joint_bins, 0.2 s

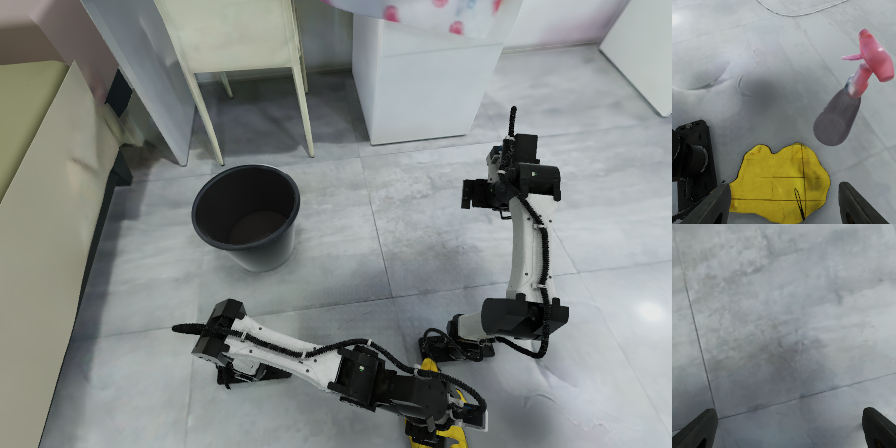R joints -14 79 100 -83 -1 -2, 283 -347 322, 46 -10 -88, -21 -98 0, 93. L joints -112 91 81 -27 -2 -1, -170 -157 267, -26 -75 -61, -94 34 -1, 70. Camera -184 50 1003, 54 -3 -84, -9 -100 -2

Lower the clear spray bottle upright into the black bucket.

128 128 128 128 128 128 253 111 163 169 124 116 118 191
